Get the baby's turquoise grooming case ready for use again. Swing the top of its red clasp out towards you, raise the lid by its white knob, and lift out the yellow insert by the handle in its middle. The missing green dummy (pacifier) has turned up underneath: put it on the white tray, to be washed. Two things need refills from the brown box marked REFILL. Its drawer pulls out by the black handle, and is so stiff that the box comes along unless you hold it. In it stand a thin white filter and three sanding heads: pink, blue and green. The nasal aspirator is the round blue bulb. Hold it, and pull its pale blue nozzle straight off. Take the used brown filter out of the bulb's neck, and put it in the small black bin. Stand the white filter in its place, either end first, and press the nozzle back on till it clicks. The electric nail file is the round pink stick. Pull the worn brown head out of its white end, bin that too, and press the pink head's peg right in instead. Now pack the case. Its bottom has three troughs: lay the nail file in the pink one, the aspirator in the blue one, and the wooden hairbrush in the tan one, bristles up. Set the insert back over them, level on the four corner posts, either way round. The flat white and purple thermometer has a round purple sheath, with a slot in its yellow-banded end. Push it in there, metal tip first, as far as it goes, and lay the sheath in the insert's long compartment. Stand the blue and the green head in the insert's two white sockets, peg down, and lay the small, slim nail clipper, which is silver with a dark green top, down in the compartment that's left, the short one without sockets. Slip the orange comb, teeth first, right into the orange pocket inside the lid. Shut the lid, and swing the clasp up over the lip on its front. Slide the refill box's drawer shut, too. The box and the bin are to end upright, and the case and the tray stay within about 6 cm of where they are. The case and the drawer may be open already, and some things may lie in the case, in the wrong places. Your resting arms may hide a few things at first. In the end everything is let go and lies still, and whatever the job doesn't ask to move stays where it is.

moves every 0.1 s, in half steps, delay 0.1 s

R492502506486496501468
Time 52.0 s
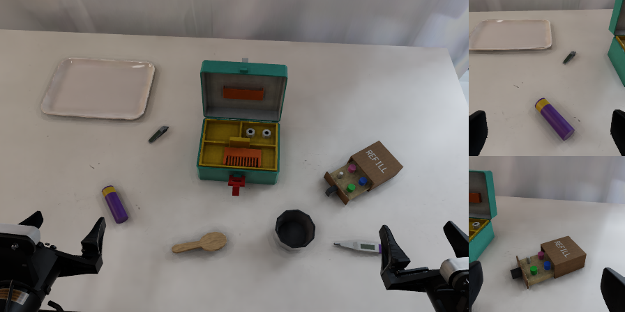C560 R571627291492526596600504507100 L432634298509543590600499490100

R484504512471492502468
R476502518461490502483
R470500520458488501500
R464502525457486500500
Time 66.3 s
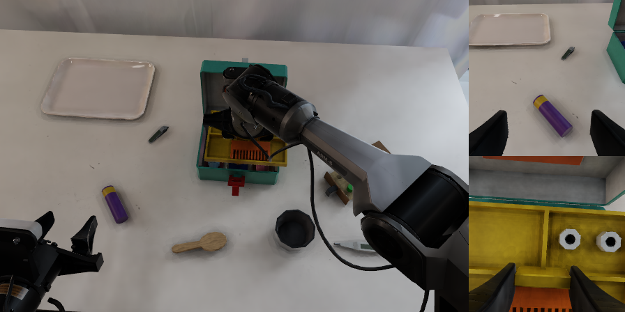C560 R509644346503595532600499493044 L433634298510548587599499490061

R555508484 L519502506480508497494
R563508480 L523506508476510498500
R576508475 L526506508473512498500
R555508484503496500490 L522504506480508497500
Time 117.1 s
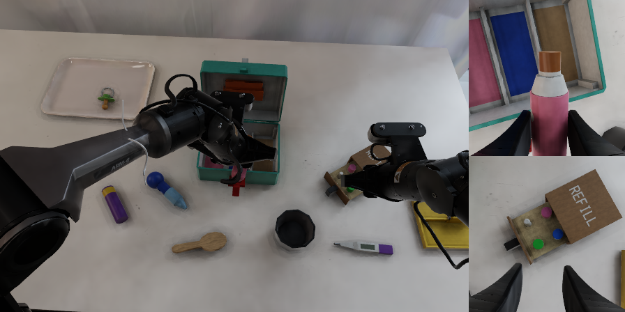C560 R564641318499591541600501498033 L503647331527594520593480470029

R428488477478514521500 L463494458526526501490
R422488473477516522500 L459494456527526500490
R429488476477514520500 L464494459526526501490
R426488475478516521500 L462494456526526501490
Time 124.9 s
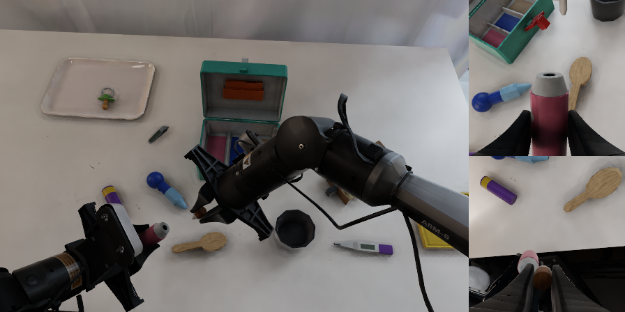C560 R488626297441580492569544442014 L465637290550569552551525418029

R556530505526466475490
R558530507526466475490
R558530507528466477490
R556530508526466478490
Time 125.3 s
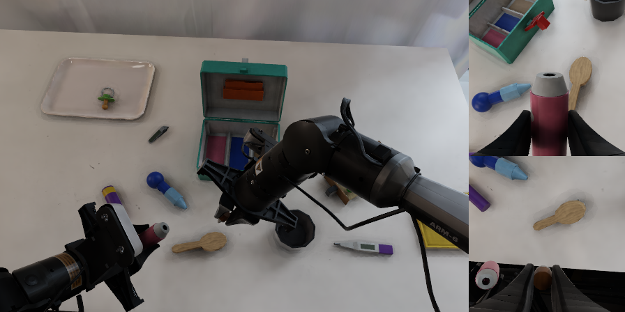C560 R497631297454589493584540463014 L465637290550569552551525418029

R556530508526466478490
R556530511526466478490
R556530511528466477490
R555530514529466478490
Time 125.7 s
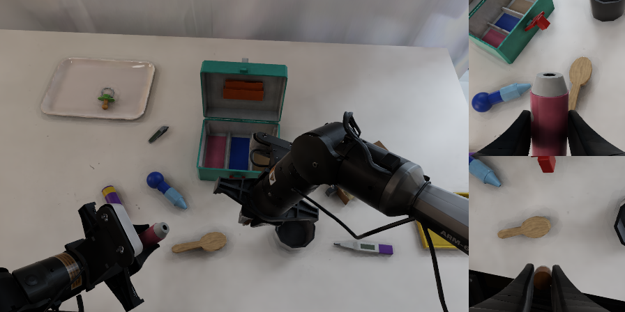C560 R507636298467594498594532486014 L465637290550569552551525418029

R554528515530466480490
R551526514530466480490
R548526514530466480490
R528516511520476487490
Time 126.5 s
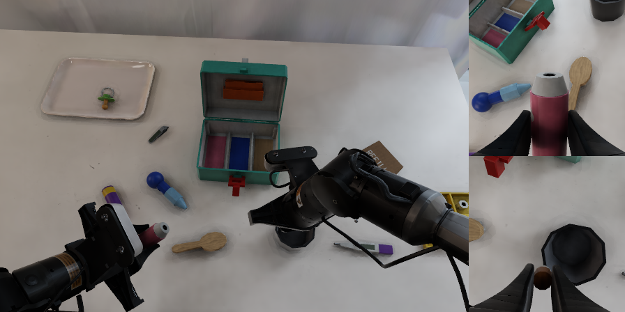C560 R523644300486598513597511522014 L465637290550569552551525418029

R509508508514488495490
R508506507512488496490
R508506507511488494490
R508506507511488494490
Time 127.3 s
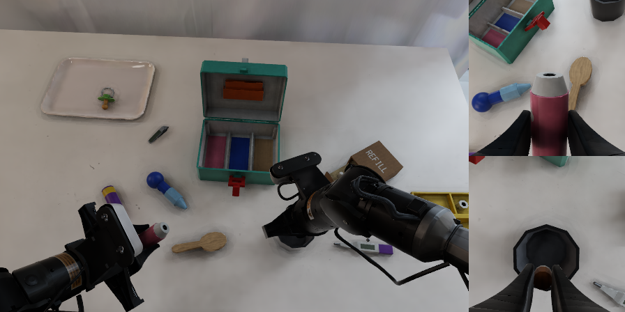C560 R529647301491597521594501535014 L465637290550569552551525418029

R495500506506496501490
R492498506
R491498504
R492500503
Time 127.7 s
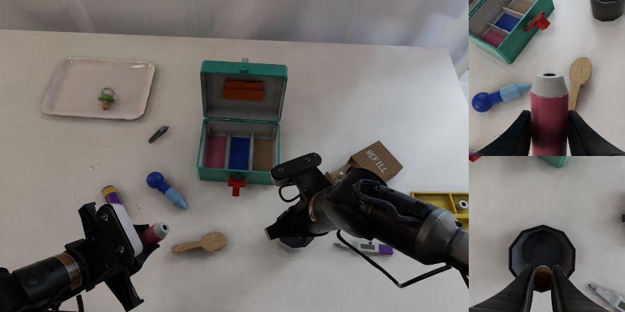C560 R530647301492597522593499537014 L465637290550569552551525418029

R492500503
R492500503
R496500501
hold
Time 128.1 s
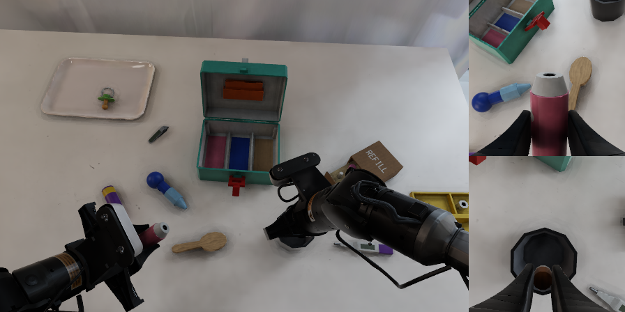C560 R529647302491597524593500538014 L465637290550569552551525418029

hold
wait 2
R498514501500488500490
R498530504500476500490
R496540505500466500490
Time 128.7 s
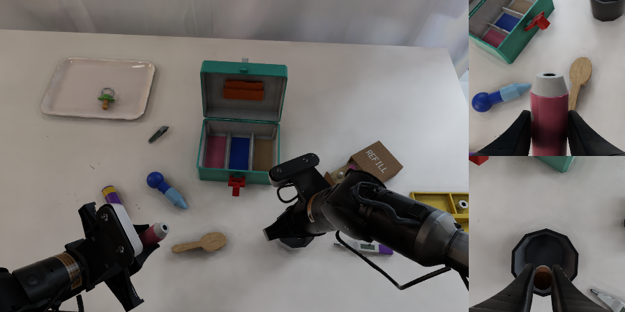C560 R529648302490596524591499541014 L465637290550569552551525418029

R496546505499464498490
R496548505499464498490
R496546505499466498490
R498534504497476500490
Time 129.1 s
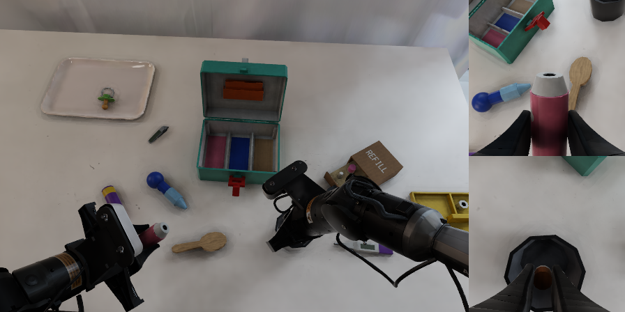C560 R528654302486597522581498559014 L465637290550569552551525418029

R500528503498484501490
R500526503498490501490
R501526502497494500490
R502526503497494500490
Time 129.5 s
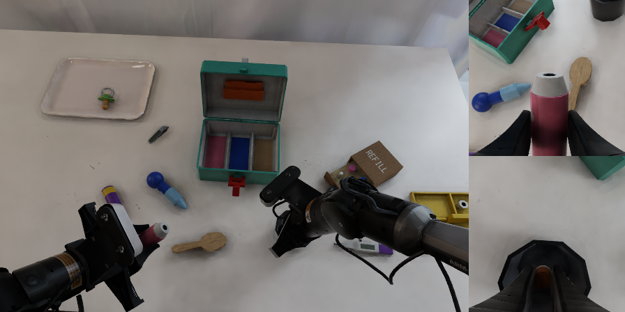C560 R527659303483596520574499567014 L465637290550569552551525418029

R502524503
R501524502498496501490
R501522502498496501490
R503516500
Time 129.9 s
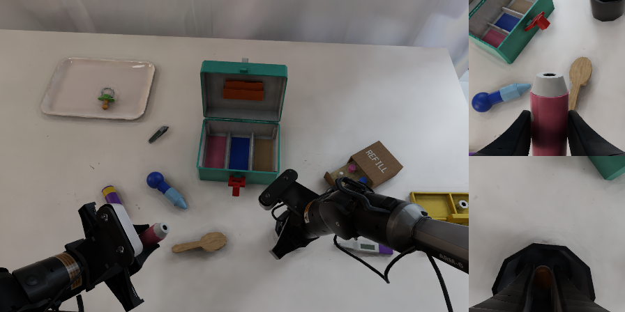C560 R527662303483597520572499570014 L465637290550569552551525418029

R503512500
R503508500
R503506500
R503506500
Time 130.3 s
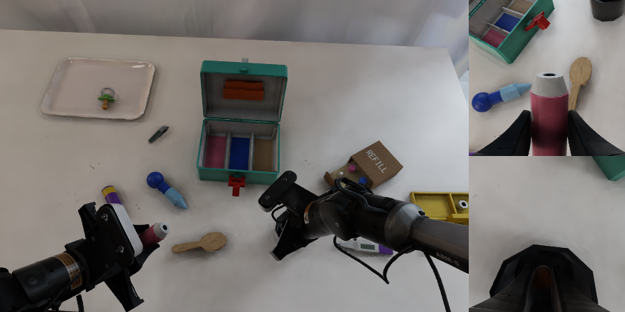C560 R527663303482596520570499571014 L465637290550569552551525418029

R503506500
R503506500
hold
hold
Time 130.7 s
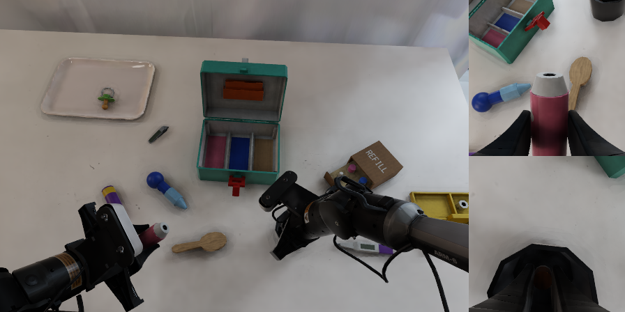C560 R527663303482597519571499570014 L465637290550569552551525418029

hold
hold
R500500500500500500521
R500500500500500500521
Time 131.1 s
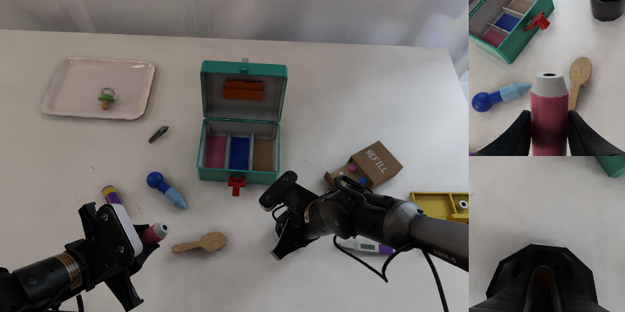C560 R528664303482597519571499570016 L465637290550569552551525418029

R500500500500500500515
hold
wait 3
R501452502
R503404500500502500500
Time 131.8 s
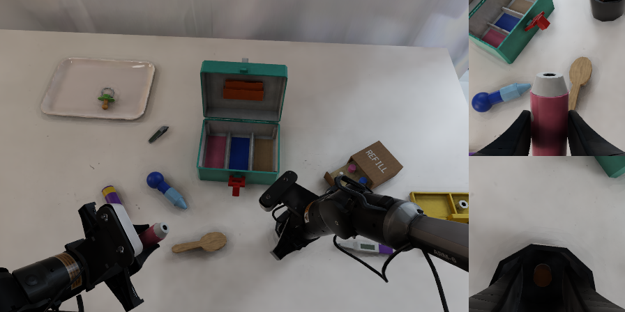C560 R528663303482597519571499570033 L465637290550569552551525418029

R511402512500518500500
R523426520499534498500
R532464529502544499500
R532482533502548499500
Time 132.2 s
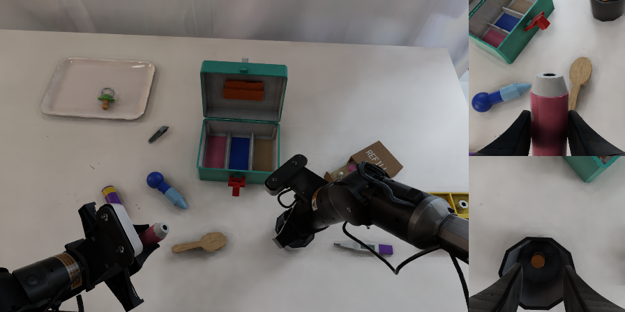C560 R530652304484597519578500562033 L465637290550569552551525418029

R534490535503550500500
R532492536503550500500
R532496536500550500500
R530496537500550500500
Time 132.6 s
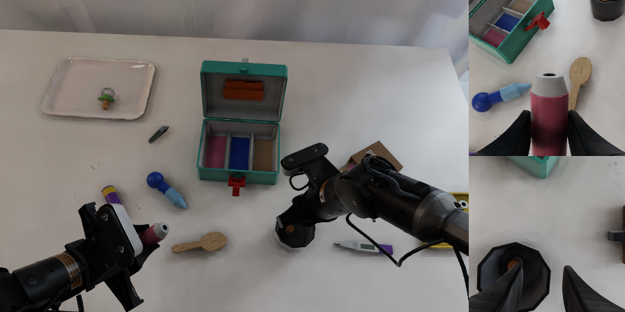C560 R535651309490597523592500538033 L465637290550569552551525418029

R532498536500550500500
R534498535502548499500
R534498535502548499500
R534498535502550499500
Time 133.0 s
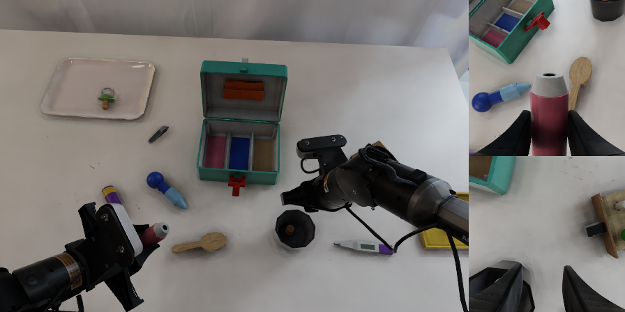C560 R540652314496597524599501511033 L465637290550569552551525418029

R534498535500550500500
R535498534500550500500
R535498534499550498500
R535498534500550497500
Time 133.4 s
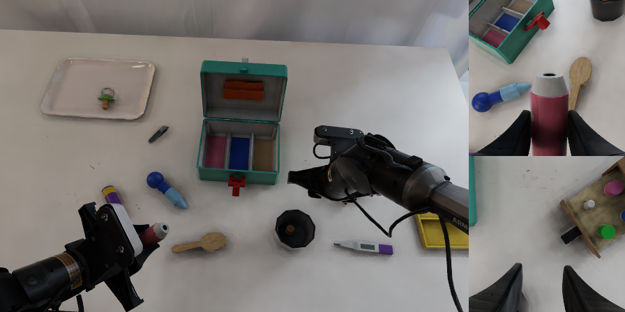C560 R546653319503597524599502483033 L465637290550569552551525418029

R535498534500550497500
R535498534500550497500
R537498532500550497500
R537496532500550497500
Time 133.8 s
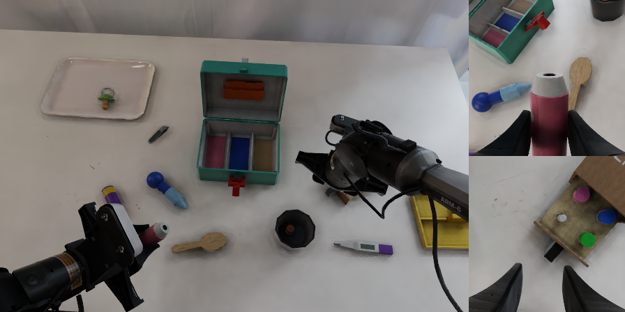C560 R551654324509597522590502456033 L465637290550569552551525418029

R538496531500550497500
R538496531500550497500
R527496522500534497500
R524496519500530497500
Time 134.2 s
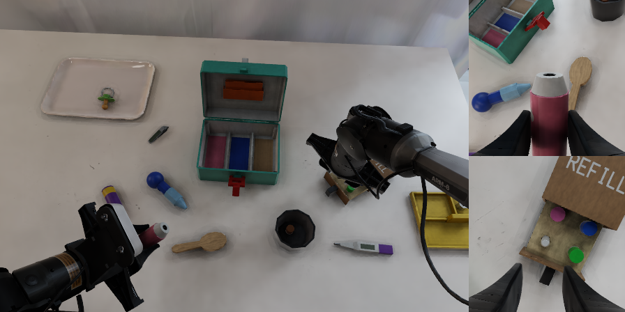C560 R556655329514597519575502434033 L465637290550569552551525418029

R524494519500528497500
R524494519500530497500
R518494514500522497500
R517494512500518497500
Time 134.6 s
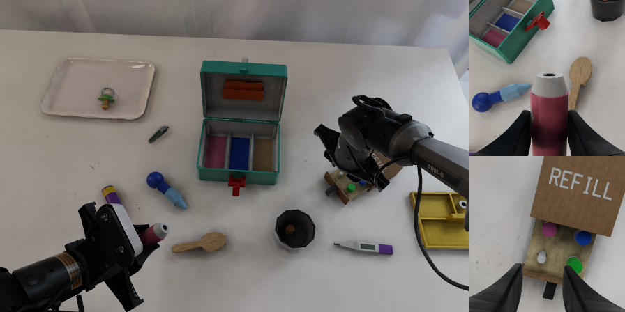C560 R559655332517597516564502423033 L465637290550569552551525418029

R517494512500518497500
R518494514500520497500
R521494514500522497500
R520492513500520497500
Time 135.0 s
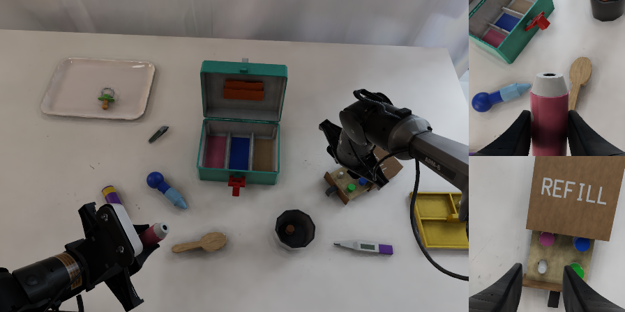C560 R560656333518597514556502417033 L465637290550569552551525418029

R514492509499514496500
R509492506499508496500
R507492502
R507492502
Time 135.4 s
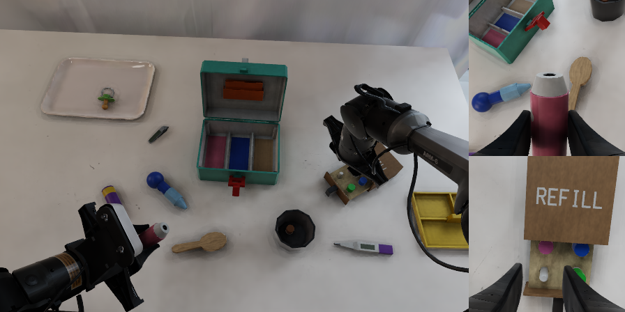C560 R562656334519597513550501414033 L465637290550569552551525418029

R507490502
R504492502
R503496500
hold
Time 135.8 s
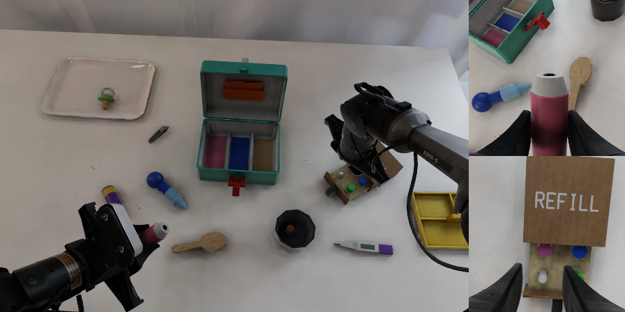C560 R563655335520597512550501413033 L465637290550569552551525418029

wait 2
R504514502
R506526505
R510534507
R511532504
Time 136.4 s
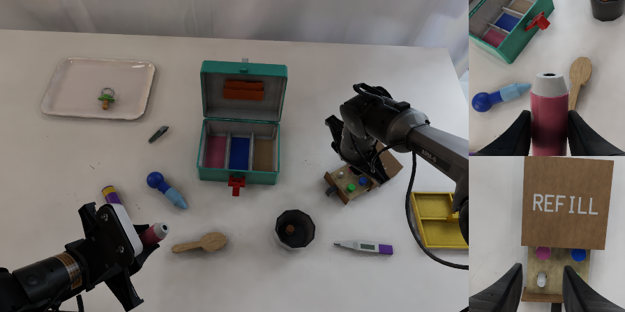C560 R563657335521597512549500413033 L465637290550569552551525418029

R508530501
R507528500
R506526501
R506526501
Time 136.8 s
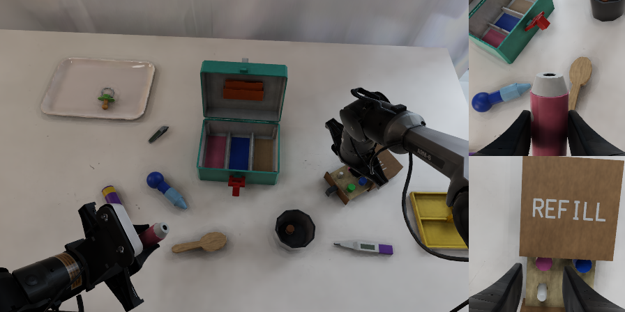C560 R564660336521597512549500413033 L465637290550569552551525418029

R504526499
R506524498
R505518496
R505514496
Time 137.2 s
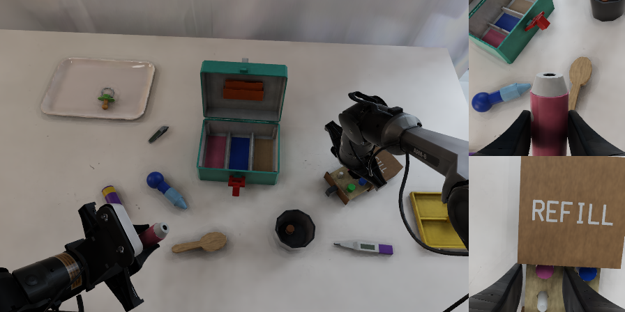C560 R565663336521597512550500413033 L465637290550569552551525418029

R503510498
R502508496
R502508496
R502508496
R502506496
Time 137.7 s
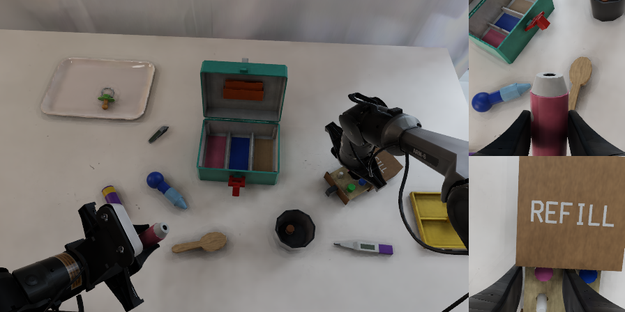C560 R565664336521597512550500413033 L465637290550569552551525418029

R502504499
hold
hold
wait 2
R500500500500500500467
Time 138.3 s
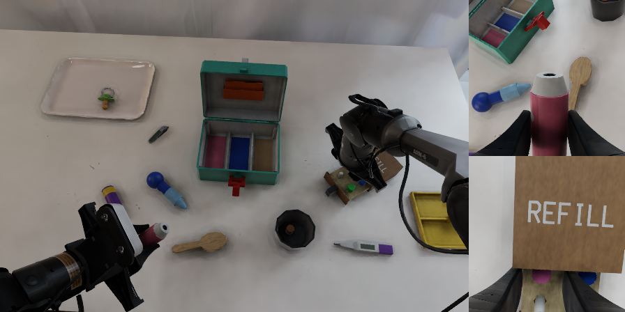C560 R565665336521597512549500413033 L465637290550569552551525418029

R500500500500500500467
R500500500500500500483
R500500500500500500488
R500500500500500500488
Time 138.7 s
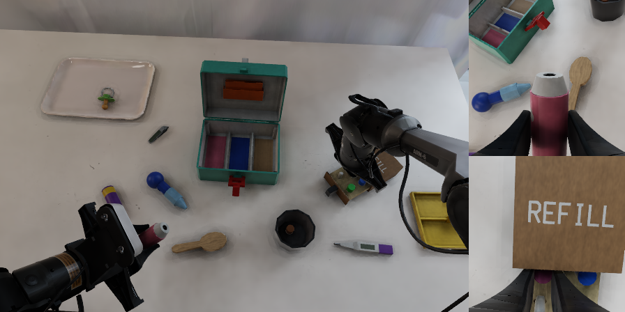C560 R565664336521597512549500413014 L465637290550569552551525418029

R500500500500500500488
R499488498
R495478496
R491450494
R485422494
R486432495
R486458498
R489480498
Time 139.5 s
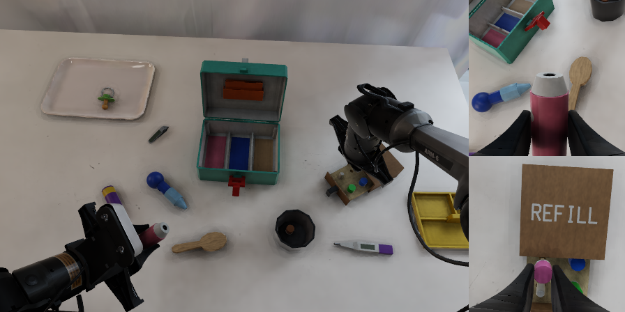C560 R565657335522597512548500412014 L465637290550569552551525418029

R490486500
R488486501
R488486501
R491488502
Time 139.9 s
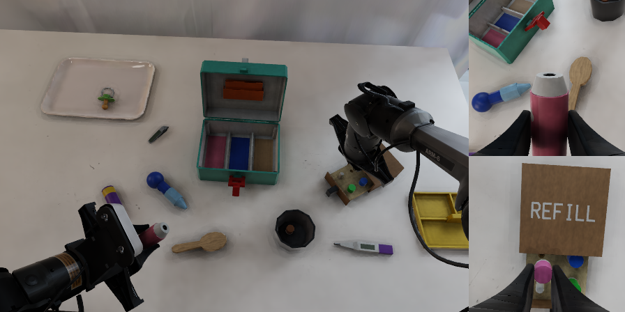C560 R565656335522597512548500412014 L465637290550569552551525418029

R496492501
hold
hold
hold
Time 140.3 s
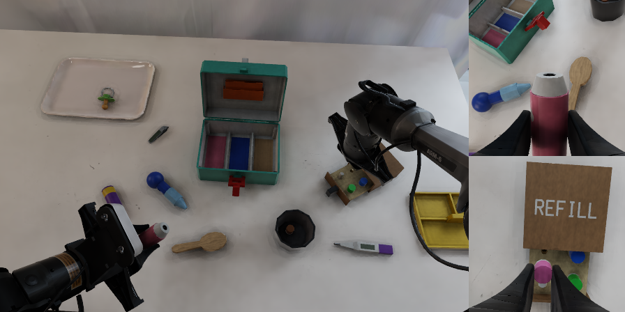C560 R564654335521597512549501413014 L465637290550569552551525418029

hold
R473490488500496510490
R448480477499492518490
R429474466495490524490
R445484466494492519490
R448486464493492518490
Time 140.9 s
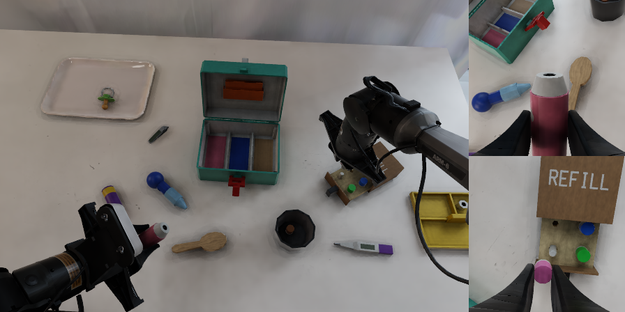C560 R556650333511598514552506415014 L465637290550569552551525418029

R441484462493492520490
R432480456492492523490
R447486462493494518490
R447486462493492518490
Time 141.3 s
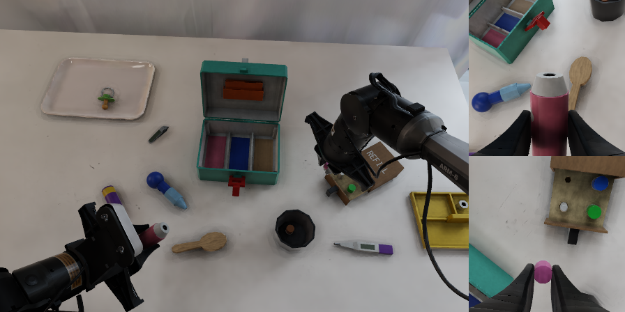C560 R545646328498599512555511417014 L465637290550569552551525418029

R443486460493492520490
R432480456492490523490
R448486464493492518490
R446486465494492519490
